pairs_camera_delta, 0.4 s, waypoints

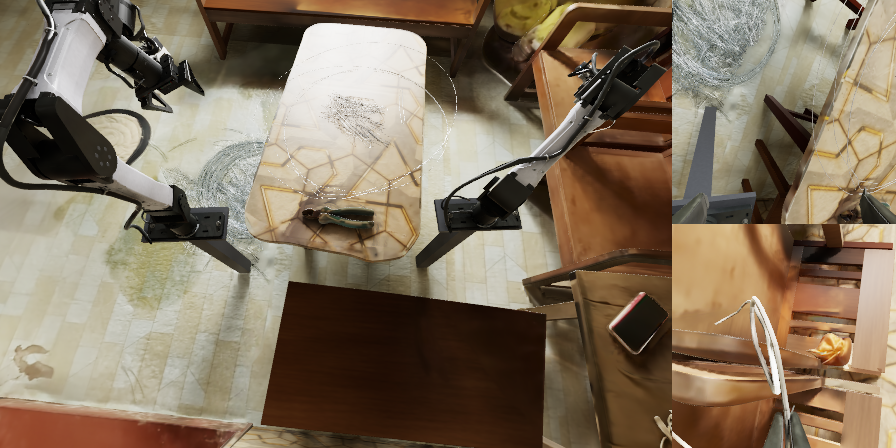R 876 -422 974, 75 -31 58, 43 -44 -79, 3. L -366 -299 732, 32 19 93, 90 -35 -24, 91. Camera 785, 0 -34 -94

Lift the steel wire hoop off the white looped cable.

R: position x=+91 y=+13 z=+26 rotation rx=-3.5 ry=+4.6 rz=-2.9 grip=-3 | L: position x=+0 y=+0 z=+0 grip=+1
